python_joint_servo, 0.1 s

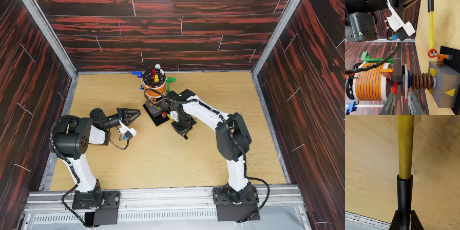R joints 37 117 95 -77 -4 6, 278 -87 87, -16 -4 -99, 50 -86 -5, 14. L joints -3 113 35 78 66 90, 367 130 143, 35 -94 0, 0 0 -100, 21. Camera -108 -8 936, 50 -3 -86, -3 -100 1
right.servo_j([0.643, 2.035, 1.663, -1.339, -0.066, 0.103])
right.gripper.move(0.014)
left.servo_j([-0.060, 1.970, 0.618, 1.367, 1.154, 1.566])
left.gripper.move(0.021)

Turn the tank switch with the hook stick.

right.servo_j([0.650, 1.975, 1.544, -1.309, -0.068, 0.110])
right.gripper.move(0.000)
